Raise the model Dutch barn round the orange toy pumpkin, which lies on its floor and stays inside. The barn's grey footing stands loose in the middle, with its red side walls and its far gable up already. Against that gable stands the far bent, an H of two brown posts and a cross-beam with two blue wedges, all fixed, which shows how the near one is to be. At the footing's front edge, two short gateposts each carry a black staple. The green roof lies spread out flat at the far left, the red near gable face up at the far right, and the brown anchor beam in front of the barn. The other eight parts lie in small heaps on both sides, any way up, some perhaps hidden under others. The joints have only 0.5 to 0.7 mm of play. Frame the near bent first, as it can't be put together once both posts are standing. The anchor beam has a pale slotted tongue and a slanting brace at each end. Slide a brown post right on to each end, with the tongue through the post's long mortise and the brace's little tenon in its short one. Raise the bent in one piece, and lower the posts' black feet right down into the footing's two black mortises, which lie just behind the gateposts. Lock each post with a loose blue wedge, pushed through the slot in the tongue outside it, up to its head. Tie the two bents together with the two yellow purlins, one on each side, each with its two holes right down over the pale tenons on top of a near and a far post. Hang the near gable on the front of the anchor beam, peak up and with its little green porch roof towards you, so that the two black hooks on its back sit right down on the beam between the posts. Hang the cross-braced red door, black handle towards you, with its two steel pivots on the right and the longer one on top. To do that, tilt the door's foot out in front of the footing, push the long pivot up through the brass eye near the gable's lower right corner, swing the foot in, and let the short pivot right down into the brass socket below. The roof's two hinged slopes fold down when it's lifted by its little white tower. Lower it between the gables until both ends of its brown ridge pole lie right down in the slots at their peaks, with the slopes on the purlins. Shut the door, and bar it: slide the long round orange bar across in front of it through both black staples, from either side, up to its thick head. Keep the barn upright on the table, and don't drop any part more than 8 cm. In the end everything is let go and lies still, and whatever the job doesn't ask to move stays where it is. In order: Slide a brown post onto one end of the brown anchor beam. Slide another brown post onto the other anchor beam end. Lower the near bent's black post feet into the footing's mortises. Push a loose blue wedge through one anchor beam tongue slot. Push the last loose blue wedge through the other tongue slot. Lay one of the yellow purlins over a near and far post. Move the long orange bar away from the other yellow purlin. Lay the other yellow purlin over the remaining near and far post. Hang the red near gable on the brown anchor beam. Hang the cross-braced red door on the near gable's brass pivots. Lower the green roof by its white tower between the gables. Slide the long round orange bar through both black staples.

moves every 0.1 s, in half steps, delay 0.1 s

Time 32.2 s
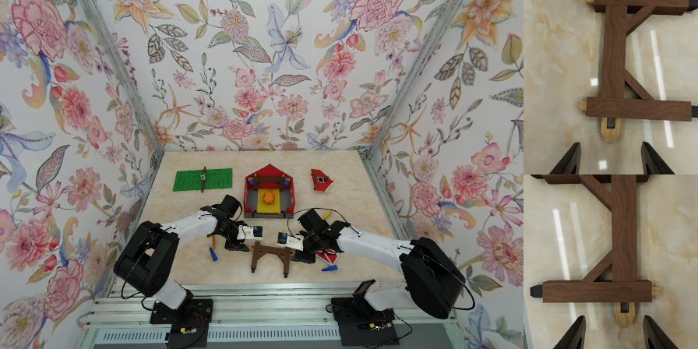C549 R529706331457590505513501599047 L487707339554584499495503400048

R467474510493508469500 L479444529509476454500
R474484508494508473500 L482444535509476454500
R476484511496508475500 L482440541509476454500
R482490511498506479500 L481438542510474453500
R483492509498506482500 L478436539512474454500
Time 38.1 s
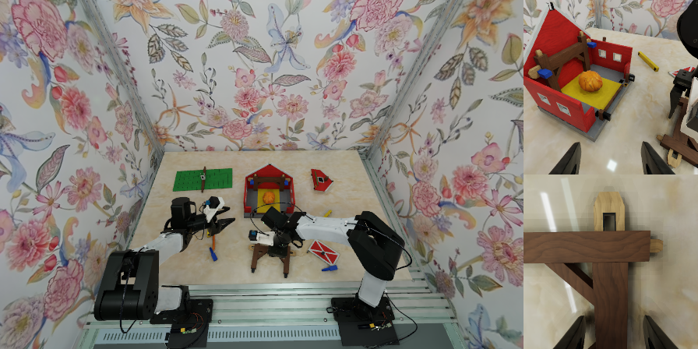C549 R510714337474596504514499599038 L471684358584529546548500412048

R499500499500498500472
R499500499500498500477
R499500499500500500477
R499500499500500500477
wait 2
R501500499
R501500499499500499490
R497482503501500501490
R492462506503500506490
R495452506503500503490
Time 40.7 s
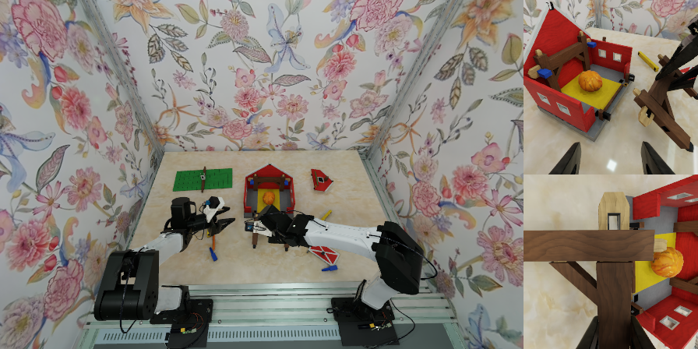C549 R509692355479576561504438578024 L471684358584529546548500412048

R486392569570500512490
R488388567570500512490
R491386567571502513490
R493380567573504515490
R495378565573504518490
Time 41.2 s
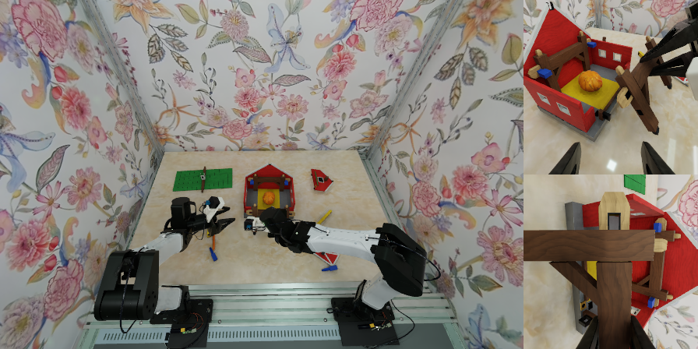C549 R508686363477556580500418557024 L471684358584529546548500412048

R497378562573504518490
R500384559572504516490
R504396558570506515490
R508410553566506514490
R511416548560506514490
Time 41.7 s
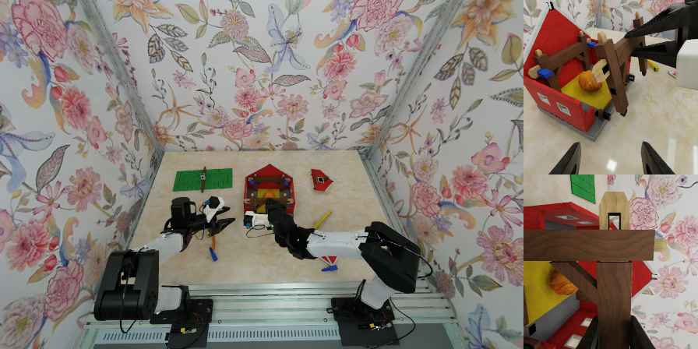C549 R506677370472526593498404526024 L471684358584529546548500412048

R511426542553506513490
R512436538546504515490
R511452529536504514490
R511464521526502513490
R509464514520502513490
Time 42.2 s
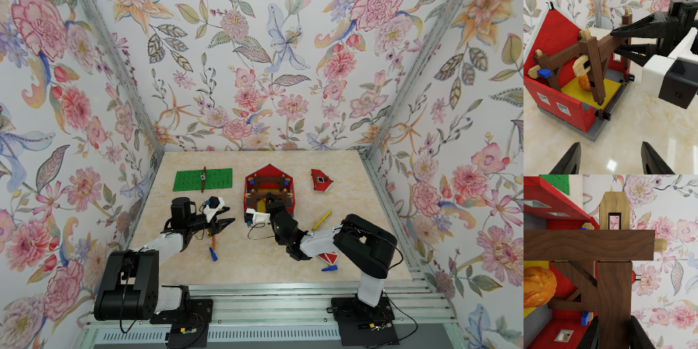C549 R507678377474508596495400507024 L471684358584529546548500412048

R509464511515502513490
R510468509512502514490
R510470509511502512490
R510476509511502512490
R509478511511504512490
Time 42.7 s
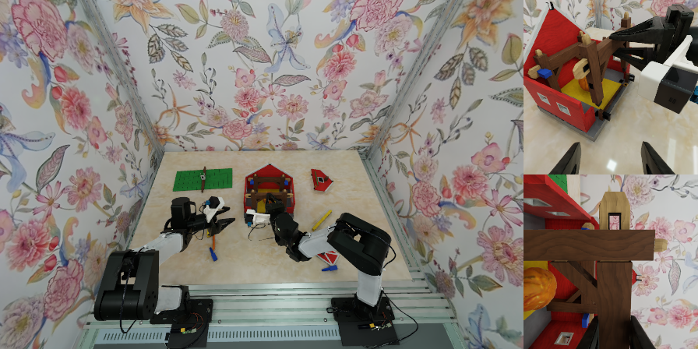C549 R507679377473505596496400504024 L471684358584529546548500412048

R509480511509504511490
R510478509509504511490
R510470509509502511490
R510466509511502512490
R509466508511502512490
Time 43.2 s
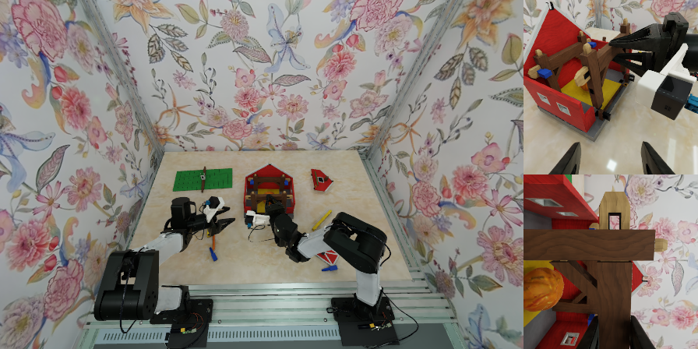C549 R506682377473506596495400505024 L471684358584529546548500412048

R510466509511502512490
R510466509509502511490
R509466508509502511490
R507468507509502511490
R504472504508502510490
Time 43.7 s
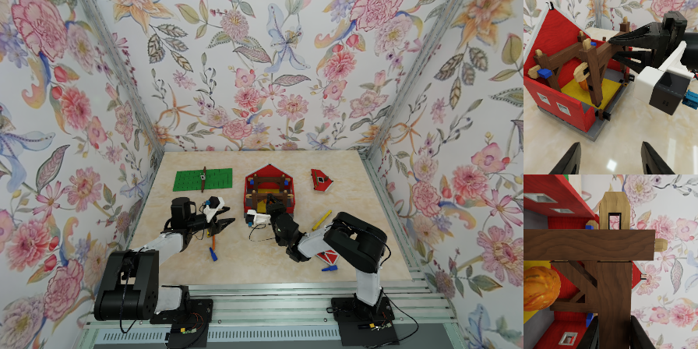C549 R507681378474504596497400503024 L471684358584529546548500412048

R501478501506502505490
R501486501
R501492501
R500494500
R499494501
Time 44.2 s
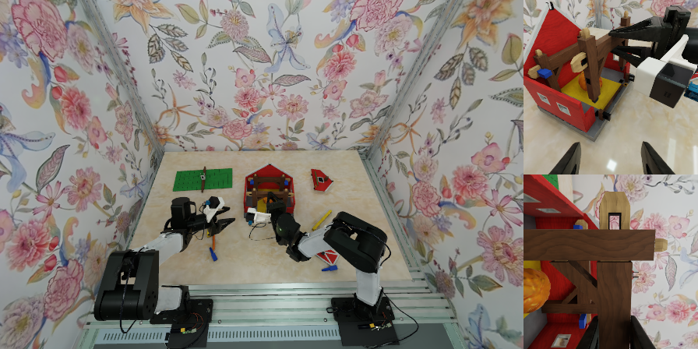C549 R508678378474501597499400501024 L471684358584529546548500412048

R499496501
R499496501
R499496501
R499496501
R499496501
R499496501
R499496501
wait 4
R501500499499498501490
R503502497
R504506496500498503490
R506512497
R506520497
R506528497
